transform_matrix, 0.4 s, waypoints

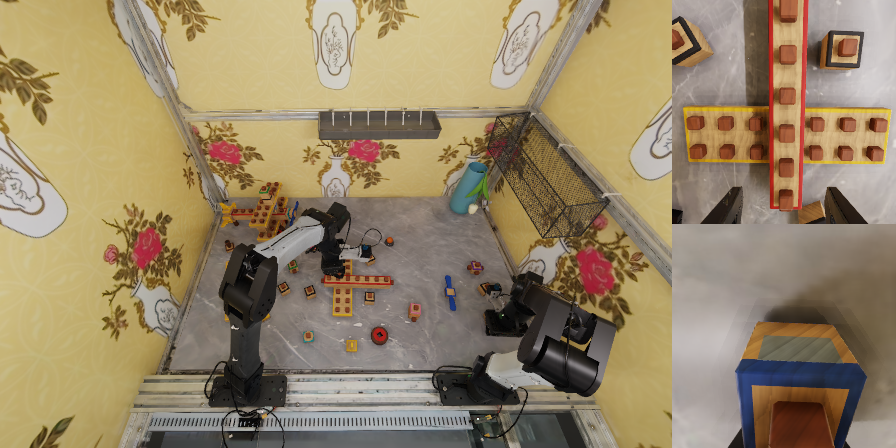R 153 -412 17, -1 0 -100, -4 -100 0, 31. L 325 56 113, 0 -27 -96, -100 4 -1, 48. Camera -141 58 882, 65 1 -76, 0 -100 -2
right matrix: 0.999 -0.043 -0.009 0.153 -0.043 -0.999 0.001 -0.412 -0.009 -0.001 -1.000 0.017; gripper: 0.031
left matrix: -0.039 -0.999 -0.005 0.325 -0.963 0.039 -0.265 0.056 0.265 -0.006 -0.964 0.113; gripper: 0.048

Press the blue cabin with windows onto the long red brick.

right matrix: 0.983 -0.162 0.083 0.150 -0.156 -0.985 -0.075 -0.413 0.094 0.060 -0.994 0.083; gripper: 0.000
left matrix: 0.161 -0.976 0.146 0.380 -0.921 -0.202 -0.333 0.124 0.354 -0.080 -0.932 0.152
